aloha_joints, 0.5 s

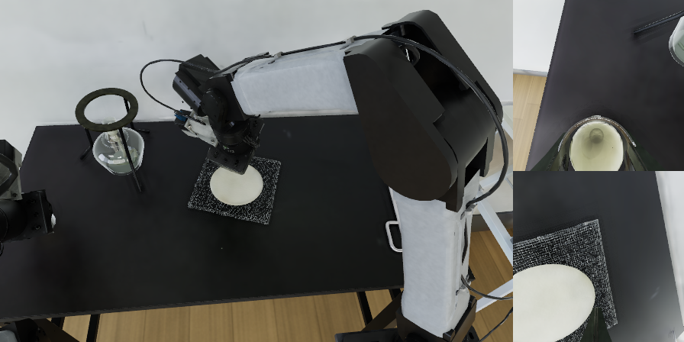R joints 39 115 80 -40 20 -24, 365 -25 47, 40 -12 -91, 79 -46 41, 0. L joints 22 67 19 -5 9 10, 263 329 40, 62 9 -78, 15 -99 0, 49. Camera -83 10 573, 61 -9 -79, -9 -99 4
[0.383, 1.163, 0.338, -0.082, 0.149, 0.182, 0.53, 0.684, 2.013, 1.393, -0.703, 0.352, -0.419, 0.00]

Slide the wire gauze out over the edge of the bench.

[0.383, 1.163, 0.339, -0.084, 0.148, 0.182, 0.42, 0.691, 2.030, 1.389, -0.688, 0.363, -0.423, 0.00]
